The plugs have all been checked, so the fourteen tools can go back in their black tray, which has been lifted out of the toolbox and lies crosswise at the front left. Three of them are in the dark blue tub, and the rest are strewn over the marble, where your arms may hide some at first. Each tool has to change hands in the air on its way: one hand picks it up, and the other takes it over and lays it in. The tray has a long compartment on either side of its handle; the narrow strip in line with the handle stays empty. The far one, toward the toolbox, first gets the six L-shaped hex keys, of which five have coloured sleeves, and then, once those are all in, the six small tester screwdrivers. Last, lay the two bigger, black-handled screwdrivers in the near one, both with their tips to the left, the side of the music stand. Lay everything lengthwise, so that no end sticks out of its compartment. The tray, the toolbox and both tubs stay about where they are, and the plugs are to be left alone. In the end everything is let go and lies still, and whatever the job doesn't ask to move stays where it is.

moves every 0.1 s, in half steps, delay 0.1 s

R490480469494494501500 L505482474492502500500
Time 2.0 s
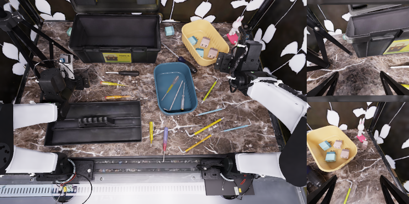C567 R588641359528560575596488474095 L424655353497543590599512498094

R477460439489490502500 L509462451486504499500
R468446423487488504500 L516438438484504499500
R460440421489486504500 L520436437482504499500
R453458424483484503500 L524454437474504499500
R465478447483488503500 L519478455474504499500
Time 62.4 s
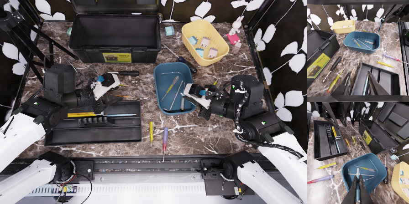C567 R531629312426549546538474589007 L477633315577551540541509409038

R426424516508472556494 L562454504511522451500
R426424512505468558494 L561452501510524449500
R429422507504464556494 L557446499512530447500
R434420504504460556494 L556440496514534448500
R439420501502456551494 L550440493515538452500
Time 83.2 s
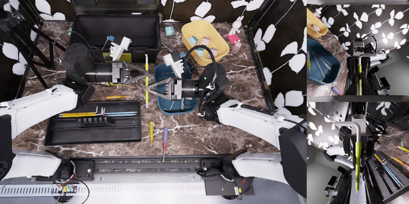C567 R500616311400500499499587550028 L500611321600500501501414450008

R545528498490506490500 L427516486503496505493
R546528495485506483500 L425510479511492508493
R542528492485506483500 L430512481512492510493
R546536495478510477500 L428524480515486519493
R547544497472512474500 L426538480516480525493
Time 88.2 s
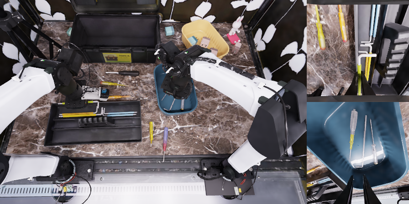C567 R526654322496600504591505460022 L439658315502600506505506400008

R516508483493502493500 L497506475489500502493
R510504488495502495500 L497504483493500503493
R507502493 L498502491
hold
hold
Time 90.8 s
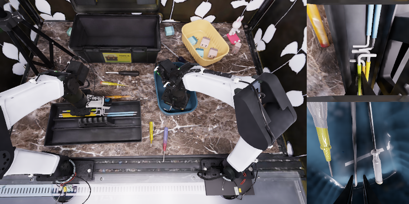C567 R528672319500600500591500459014 L438671311500600500504500400008

R504506499498500498493 L502498500500500500506
R504506499
R504506499
R504506499
R504506499
R501480504500498500496 L506472503503496496500
R496454511502498502496 L511446506503492493500
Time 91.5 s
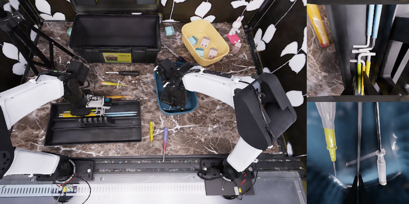C567 R527673319499600500591501459004 L438670311500600500505500400016

R493442517505496515496 L518432512511482484500
R486432522511494527496 L521426516517472475500
R484426517515492538496 L523434508518466469500
R485418515520490545496 L525440507517462467500
R484418509522488547496 L529442508515462462540
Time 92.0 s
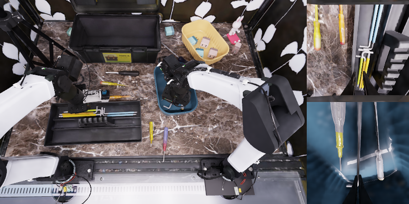C567 R527668321491600503591509460004 L441660313510599509518507402016

R480422506523486549496 L534444504514462460540
R479422504523484549496 L536448503510462457527
R477422506523484549496 L540450504511464455507
R472418509525482550496 L543450508509464455500
R470418508527482550496 L546450515509466453500
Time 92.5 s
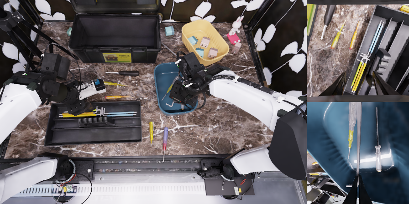C567 R528659319469594510588533467004 L446650313528594521542507409061

R468418506527480550496 L551448520509466451500
R469416504529480550496 L553448522508468449500
R467414502531478551496 L554446525508470447500
R467412500531478551496 L558444525508472447500
R465410500531476551496 L562442526507476444500
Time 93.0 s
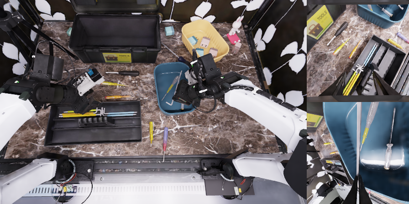C567 R526652318447583516580555477004 L454643314547583530560495420061

R464410499533476551496 L564440527505480442500
R462410497535476550496 L568438525503484442500
R463410493535476550496 L569436523503486442500
R460406494537474550496 L569434523501490441500
R462406495537474550496 L567432523501492439500
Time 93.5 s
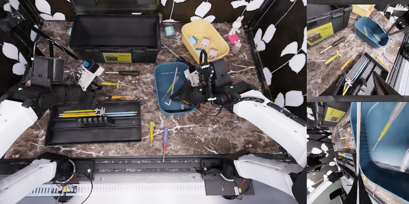C567 R523645316428567518567574490004 L465637317565567536566472430061

R460404494540474548496 L565432523499494439500
R461404492540474548496 L564434518499498441500
R461402492542474549496 L560432518497502440500
R461402491542474549496 L558434515495508442500
R459400490542472549496 L554438514492512444500
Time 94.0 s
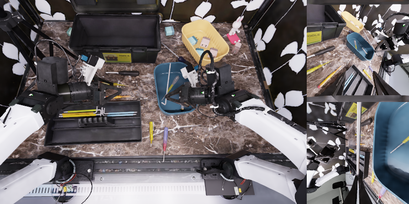C567 R517638314414548517549587507004 L475630319582545535556446437061

R459398488544472547496 L553438510492516446500
R459398488544472547496 L552438506492520448500
R460404484544470545496 L553436502491524449500
R458408484542470545496 L559430501491528453500
R461410482543470543496 L564426498490530457500
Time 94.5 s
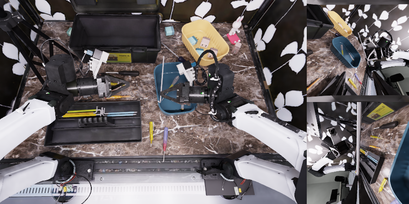C567 R512631313404526513528593525004 L485625321595523523532423445061

R470420484536476533496 L547432497498524467500
R475424483539476532496 L543426500502524470500
R479432484539476532496 L540424504504524470500
R481444482535478529496 L540432504503524474500
R481450482528482522496 L532446502508516481500
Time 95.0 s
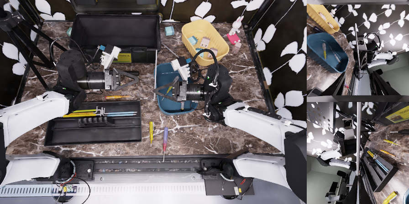C567 R507626313401509506511592538004 L494620321599508507510411455061

R481446484527486517496 L524452501513510486500
R478444486524488515496 L522452502516504489500
R476446489520490512496 L524456505516502491500
R475442491519492510496 L524456505516500493500
R474434495519494510496 L525458507516498493500
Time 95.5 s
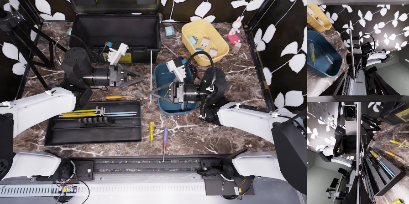C567 R503625311400504501504590543004 L499615320600503500502410456061

R482440499517496509496 L519464510515496495500
R488448500515498509496 L510472510513496494500
R494452499515498509496 L504476511513494496500
R494452499515498509496 L504478511513496496500
R494452499515496509496 L504478511513496496500
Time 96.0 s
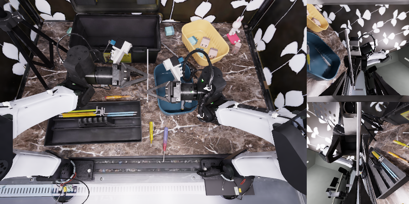C567 R501623311400504500503590544004 L501614319600502499501410456061

R494452497515496507496 L504476511515496495500
R496456497515496507496 L502478509513496494500
R499468494511498506496 L501486504511498496500
R501484494507498503496 L502490502509498498500
R501494496 L502492500506500499500
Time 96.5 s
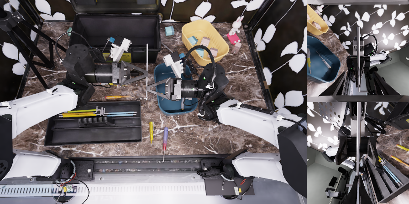C567 R500617312400501500501588548004 L501611321600501501501412452061

L500496500
hold
hold
hold
hold
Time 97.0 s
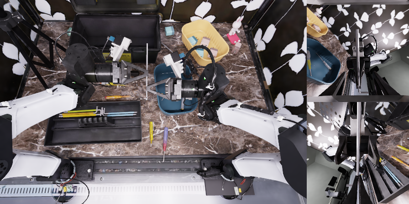C567 R500617311400500500500587549004 L501611321600500501501413450061

hold
hold
hold
L500500500498500500460
L498500500498500500460
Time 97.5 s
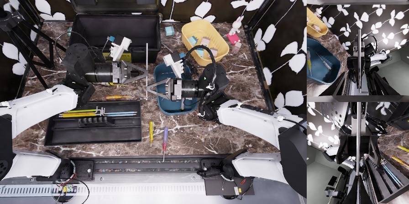C567 R500617311400500499500587550004 L501611321600500501501413450052

L498500500498500500460
L500500500498500500477
L500500498498500500490
hold
hold
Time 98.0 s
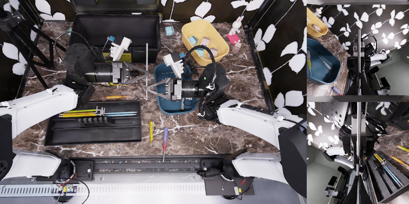C567 R500617311400500499500587550004 L501611321600500501501413450005

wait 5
R500502500500500500522
R500502500500500500522
R500502500498500500516
hold
hold
hold
R521514506497502495500 L472510499506496503496
R541526512495504493500 L443520497509490506496
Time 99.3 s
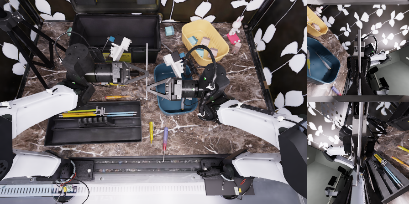C567 R500617311400500499499587550025 L501611321600500501501413451005

R539526508495502493500 L446518496509492506496
R540536514490508486500 L440522495516486513496
R540540516486510479500 L437530490519484518496
R534538515486510479500 L441534491517484518496
R536538525483514474500 L436540492518482524496
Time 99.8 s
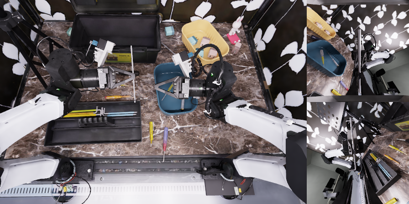C567 R508620314400506505507587548025 L489613320599504512510418443005

R534536533481516472500 L432548491517480528496
R529530530484514475500 L443546491512482525496
R530534532483516472508 L439548488513482529496
R532542535479518470508 L435556488514482533496
R529536532483516474505 L443550489509484528496
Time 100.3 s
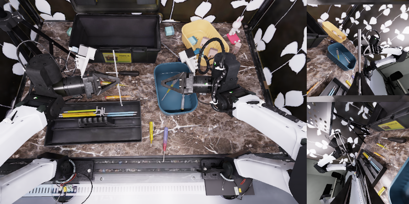C567 R513623320403520512523589540030 L477616318595515526529430435005

R532542537481518472500 L440552484510488534496
R533550539478520467500 L434558481509490540496
R526546534481516474500 L446548486506492534496
R528548534479518472500 L444538483509494536496
R530554534476520467500 L439536480513496539496
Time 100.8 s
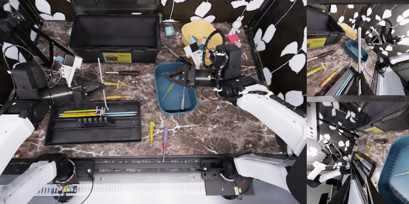C567 R518626327408534520539586531033 L464624317587531539550443434005

R533554543475524463500 L422540481515496548496
R536554546475526461500 L421542479514500554496
R537558540473528460500 L427546476510506555496
R536558535473528460500 L432548475508510556496
R534556533471528460500 L438550474504514556496
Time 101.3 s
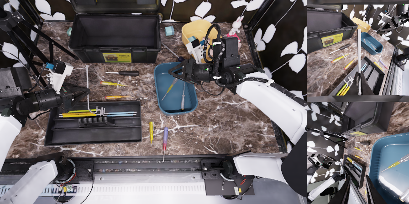C567 R523632335420553528559579517033 L449631315572550548567468433005

R533554531471528460500 L442548475500518555496
R532552526471528460500 L447544478498520555496
R527554519469528459500 L449542480498520555496
R524552513469528459500 L453540479494522554496
R524552513469530459500 L455538481492524551496
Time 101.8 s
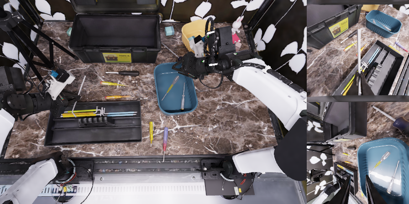C567 R528637343438572533575566498033 L438639313554571546568495427005

R527550509469530459500 L459534482488526551496
R527548509469530459500 L463534481486528550496
R528548505469530458500 L469532480483530548496
R526548501469530458500 L473530481481532545496
R527548497469530458500 L475530481477534545496
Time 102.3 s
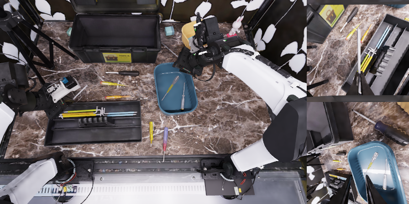C567 R529641348459586531585548479033 L431645312535586537555513417005

R529546495469530458500 L477528481476536542496
R530544493470532456500 L479526480474538540496
R531542490470532456500 L482526478472538539496
R527542485470532456500 L484524477469540535496
R528540483468530453500 L486522477467540534496
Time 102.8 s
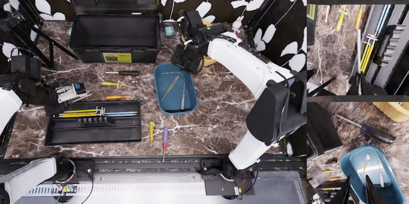C567 R531645351482595525588527461033 L427650311517596522531516406005

R523540484471528458500 L488520479465540532496
R521542484473524462500 L494518480463540532496
R523542478477518469500 L496518481472528521496
R523538478482512476500 L496518481477518514496
R521536477485508481500 L496518479482508507496
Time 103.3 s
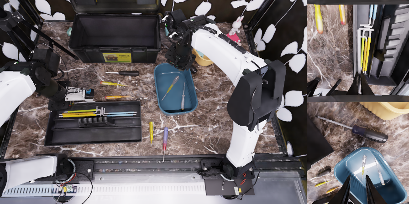C567 R530649353500599517585509449033 L427654312502600507508507401005

R518530481488504486500 L498516479485506503496
R516534481488504486500 L502520478485504501496
R516538479488502486500 L503524474486504499496
R517542477488502486500 L504526470484502499496
R517540477488502486500 L503520472484502499496
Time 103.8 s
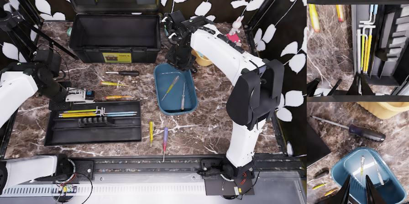C567 R531650352502599516585507447033 L426656313500600507506507400005

R514532480490502488500 L503514476486502499496
R511526484490502488500 L503512476486502499496
R512526482490502488500 L503512474484502499496
R514524480490502488500 L503512474484502499496
R514524480490502488500 L503512472484502499496
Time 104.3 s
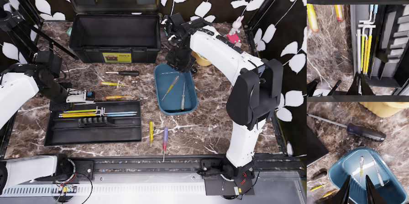C567 R531652352502599516585506447033 L426657312500600507506507400005

R512524482490502488500 L503510474486502499496
R509520485492502490500 L502506478488502500496
R508514489493502495500 L503504486492502500496
R505504493 L502502492
R505498497
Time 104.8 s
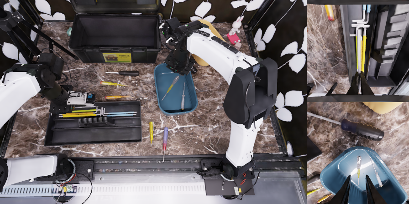C567 R532655350507599512584501446033 L426659309500600501505501400005

hold
hold
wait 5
R498528508 L501516506
R497556514500502500500 L500534510
R497564516 L500540510
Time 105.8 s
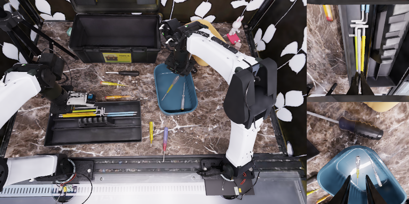C567 R533656349508599511584499446033 L426659309500600500505500400005

R495564515 L501544506
R496560511 L500540508
R498550512506502503500 L501536506
R495542513506502503500 L501530504
R495534515506502503500 L501520506
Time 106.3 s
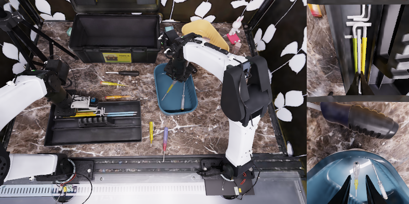C567 R533667348509599509584498446033 L426667309500600499505499400005

R495530513 L499514504
R496526509 L499510504
R498526508 L500508502
R498520508 L500506502
R498516508 L500506502
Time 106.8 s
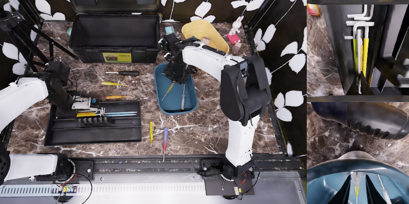C567 R533671349508599511584499446033 L426669309500600500505500400005

R498512508 L500506500
R498512508 L500506500
R499510506
R501506504
L500500500500500500514
